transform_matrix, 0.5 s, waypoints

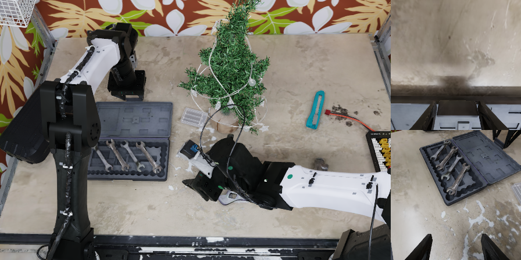R 202 45 100, 36 69 -63, 88 -47 -1, 60. L 478 237 39, 7 0 -100, -2 -100 0, 48. Camera -119 1 853, 50 5 -86, 2 -100 -4
right matrix: 0.304 0.880 0.365 0.202 0.549 -0.475 0.688 0.045 0.778 -0.009 -0.628 0.100; gripper: 0.060
left matrix: 0.997 -0.020 0.070 0.478 -0.021 -1.000 0.001 0.237 0.070 -0.003 -0.998 0.039; gripper: 0.048

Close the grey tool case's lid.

left matrix: 0.998 -0.021 0.053 0.468 -0.021 -1.000 0.002 0.238 0.053 -0.003 -0.999 0.091; gripper: 0.045
